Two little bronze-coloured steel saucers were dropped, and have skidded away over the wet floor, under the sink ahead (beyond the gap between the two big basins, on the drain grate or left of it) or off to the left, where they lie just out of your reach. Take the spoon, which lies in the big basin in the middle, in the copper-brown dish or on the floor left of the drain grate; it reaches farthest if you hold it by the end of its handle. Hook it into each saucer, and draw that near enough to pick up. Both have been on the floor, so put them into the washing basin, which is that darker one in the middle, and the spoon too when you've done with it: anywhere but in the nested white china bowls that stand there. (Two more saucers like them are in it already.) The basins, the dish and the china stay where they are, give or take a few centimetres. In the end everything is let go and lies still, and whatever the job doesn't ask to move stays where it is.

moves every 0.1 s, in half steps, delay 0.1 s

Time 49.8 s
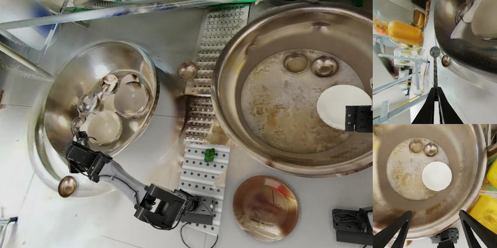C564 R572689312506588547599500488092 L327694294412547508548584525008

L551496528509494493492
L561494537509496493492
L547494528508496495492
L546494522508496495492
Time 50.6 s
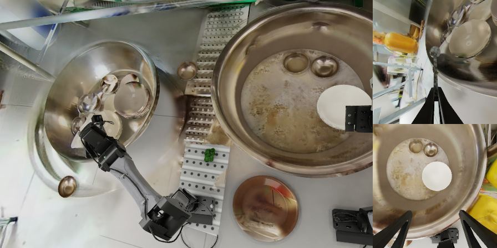C564 R572689312506588547599500488092 L346691309417551522556579527008

L554500517506496496492
L567498526507500493492
L552496520506498496492
L549496512506496496492
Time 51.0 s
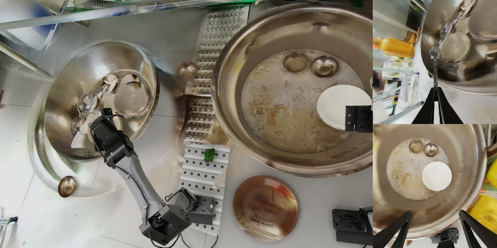C564 R572689312506588547599500488092 L356690316421553530560575527008

L555500513504498496492
L568500522506502496492
L549500514
L547500510504496498492
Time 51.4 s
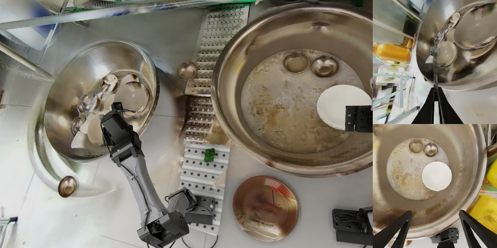C564 R572689312506588547599500488092 L367690321425554538565572525008

L553500510504498496492
L568498516504502496492
L549498510
L547498506504496500492
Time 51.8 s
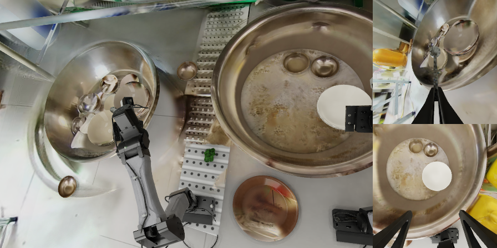C564 R572689312506588547599500488092 L378689326430556545569569522008

L553500508504498500492
L567496512504502498492
L547496506
L541494505504496500492
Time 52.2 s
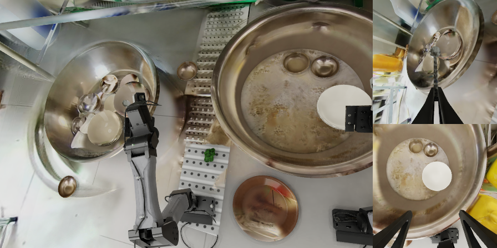C564 R572689312506588547599500488092 L390689330436556552573566519008

L547502508504496502492
L563502515504502502492
L572502520504504502492
L568502520504500502492
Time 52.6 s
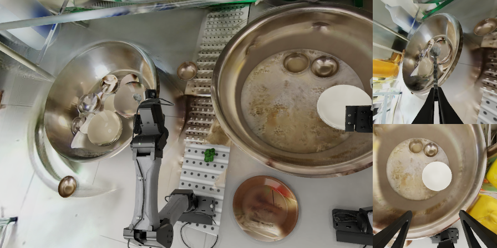C564 R572689312506588547599500488092 L402688332442556560577562516008

L564506525502498502492
L566512524502498502492
L564514523502498504492
L566512522503498506492
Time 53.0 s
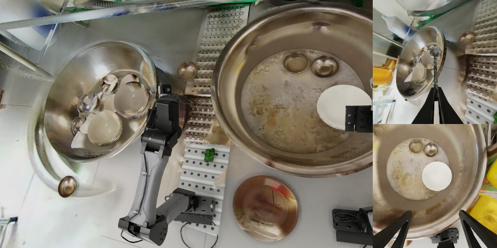C564 R572689312506588547599500488092 L416687336450556566580559511008

L566512522504498506492
L568512524504498506492
L566514522504498506492
L568516522506498505492
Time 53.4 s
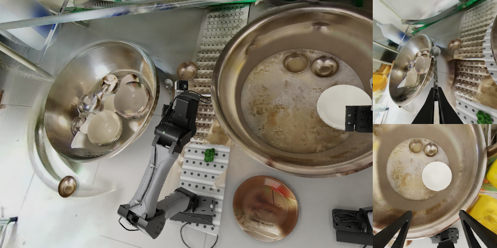C564 R572689312506588547599500488092 L430688340457555571583556507008

L568518520507498507492
L570520520507498507492
L572520522508496505492
L572520522508496505492
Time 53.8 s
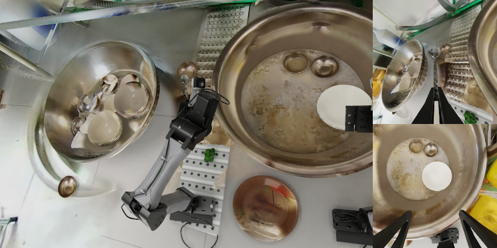C564 R572689312506588547599500488092 L444690342463555575584554502008

L574522520510496505492
L574524520510496505492
L576526520512496503492
L576528520512496501492
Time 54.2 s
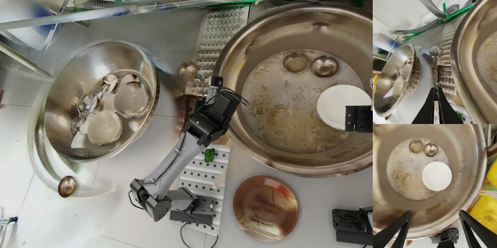C564 R572689312506588547599500488092 L457694344467555577585552499008

L576532520512496501492
L576536520512496501492
L576538520512496501492
L576544520512494501492
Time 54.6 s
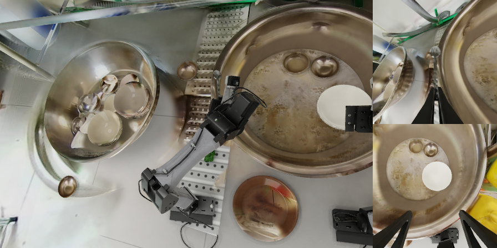C564 R572689312506588547599500488092 L471698345473555579587549496008

L574548520512494499492
L572550518512494499492
L568556518510492497492
L568560520510492497492
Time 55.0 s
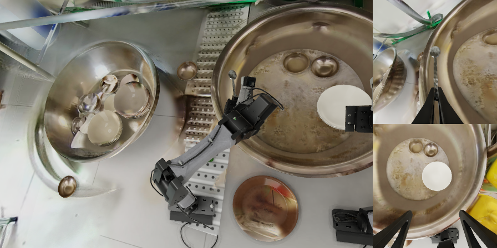C564 R572689312506588547599500488092 L483705346477556580589545495008

L568564520510492497492
L562574521508492495492
L560580521506492496492
L556584521505490494492
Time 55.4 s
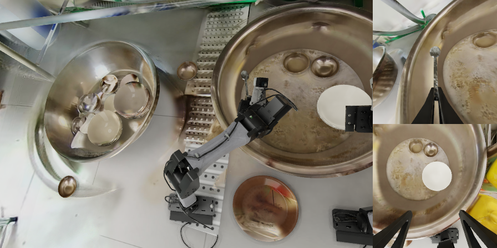C564 R572689312506588547599500488092 L494714349479556580592540496008

L554590521503490494492
L552598520501492494492
L548602520499492492492
L533580513502494496492
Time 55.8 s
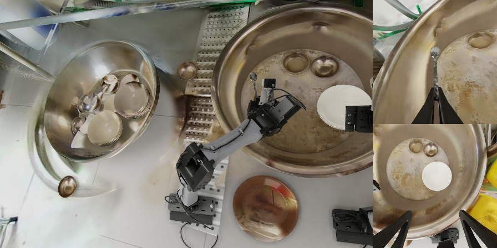C564 R572689312506588547599500488092 L501725352480557580594535498008

L529584512500494496492
L525590514500494496492
L527610516498492496492
L519600510498494500492
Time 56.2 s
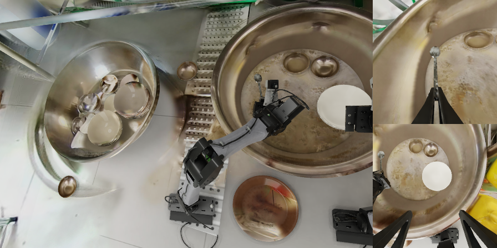C564 R572689312506588547599500488092 L506733354482559579596529500008

L510594505
L504580504
L498584502500494504492
L490596497497494508492
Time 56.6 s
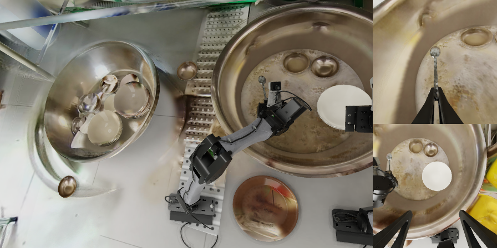C564 R572689312506588547599500488092 L510740356485559579597525500008

L483590491495496512492
L481586488495496514492
L481580488497496514492
L481582490497496514492
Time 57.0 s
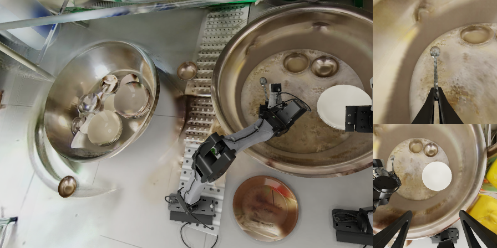C564 R572689312506588547599500488092 L511745357486560579597523500008

L479584488495496516492
L477584488495496516492
L477582488495496516492
L477580488497496516492
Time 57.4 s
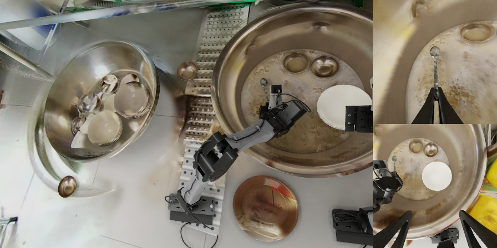C564 R572689312506588547599500488092 L511748357486560579597523500008

L477574486497496516492
L475568486495496516492
L473564486495496516492
L473562488495496516492
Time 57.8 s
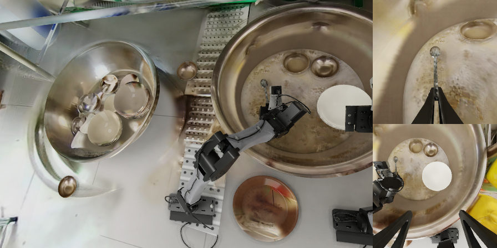C564 R572689312506588547599500488092 L511750357486559579597522500008

L475562486495496516492
L475562486495496516492
L475554488497496514492
L481532494499496512492
L490504499504496506492
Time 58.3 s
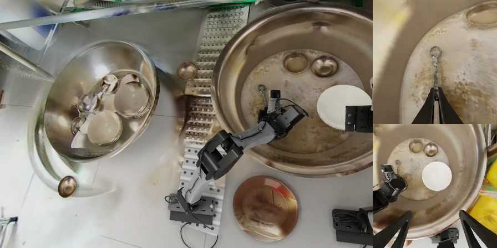C564 R572689312506588547599500488092 L509758355482561577596528500008

L496494500
L498494500
L500496500
hold
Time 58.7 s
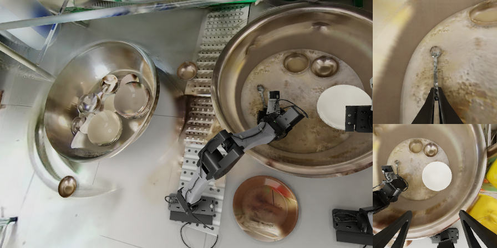C564 R572689312506588547599500488092 L508758355481560578596529502008

hold
hold
hold
hold
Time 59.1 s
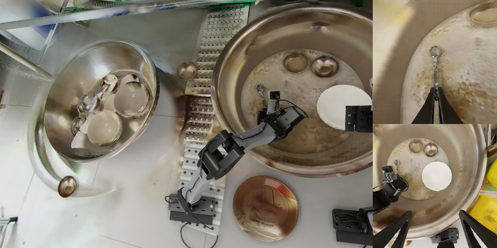C564 R572689312506588547599500488092 L508758355480559578596529502008

L500496500498500500514
L500494500498500500511
L500490500498500500520
L502484502500500498511
L506470499502502496508
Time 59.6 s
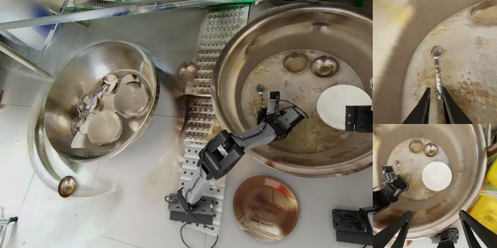C564 R572689312506588547599500488092 L507758355479560578595530502025

L510454497
L509428493501500494500
L509402491503500494500
L495366508503498492500
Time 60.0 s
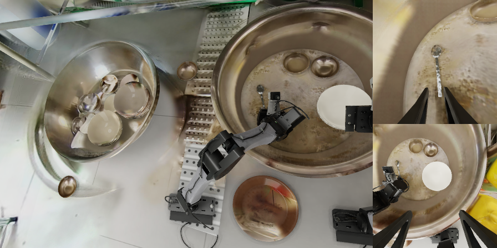C564 R572689312506588547599500488092 L508758354479560577595532501030

L478338526501494492500
L478362526501494492500
L451372542496494496500
L422388553486496503500
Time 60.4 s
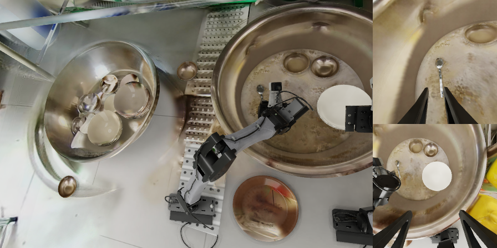C564 R572689312506588547599500488092 L508741357479559578596528504030

L401390565478498506500
L395382567476502502500
L408390550478508500500
L425404533478512498500
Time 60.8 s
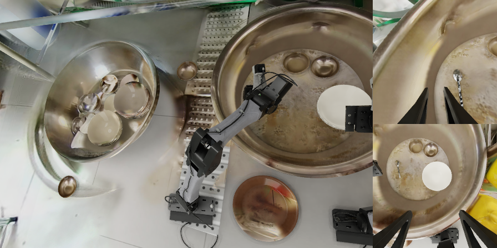C564 R572689312506588547599500488092 L493729369470563572594533509030

L436418524480516498500
L461438509484516495500
L457438512486516495500
L449432518487516493500
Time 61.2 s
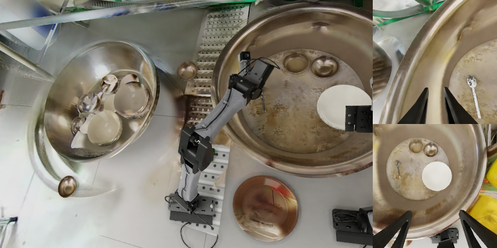C564 R572689312506588547599500488092 L483723375469568566593536506030

L440420529489516493500
L452428522493514491500
L454432522495516492500
L454438522495520492500
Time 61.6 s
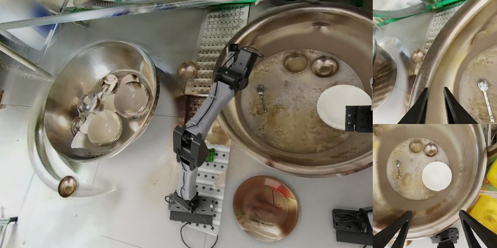C564 R572689312506588547599500488092 L473718381469571563593537504030

L447430533497522492500
L460432528499520490500
L455436532501520490500
L455446532501522492500
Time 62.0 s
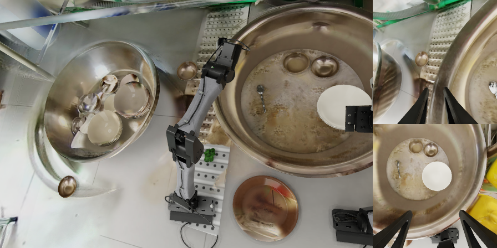C564 R572689312506588547599500488092 L463714386471573562593537500030

L447454539499524492500
L461454531503522492500
L461464537503524492500
L463484541499528492500
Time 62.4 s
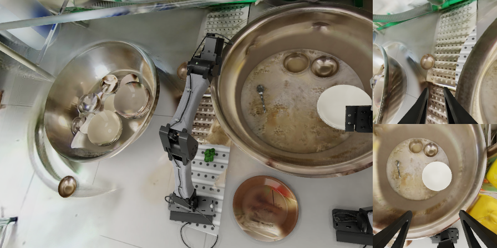C564 R572689312506588547599500488092 L453711391473574561592538495030

L460490550501530490500
L459506560501532492500
L461526564501534492500
L473540565499536494500
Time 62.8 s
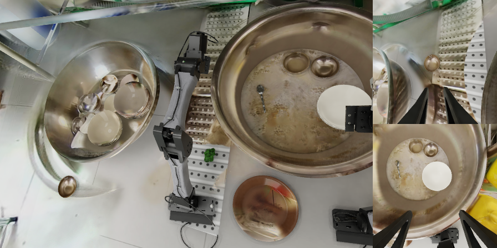C564 R572689312506588547599500488092 L443713396476577560592538488030

L481548562499538494500
L483552558499540494500
L481552556501538492500
L482558552503538492500
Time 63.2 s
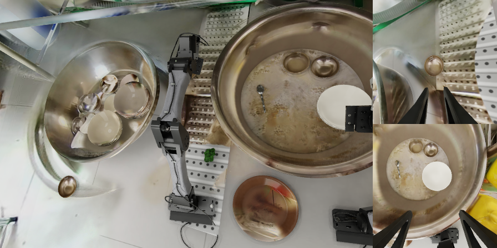C564 R572689312506588547599500488092 L435722402481580558589538477030

L484566548503538494500
L492570543503536494500
L501550536505532492500
L511542531507528491500
